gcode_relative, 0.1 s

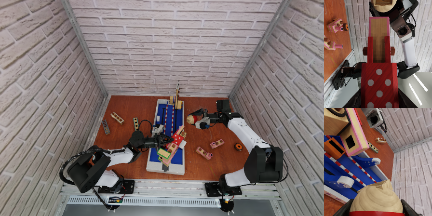R 329 -130 237, 20 91 -37, 57 20 80, 59. L 187 -2 222, 5 -100 5, 2 5 100, 46. Camera -118 50 890, 63 1 -78, 2 -100 1

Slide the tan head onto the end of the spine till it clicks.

T1 G91 G1 X-1.5 Y1.7 Z0.2 A0.1 B-0.2 C0.1 S18.2
T2 G91 G1 X2.0 Y-2.1 Z-0.5 A0.0 B0.0 C0.0 S0.1
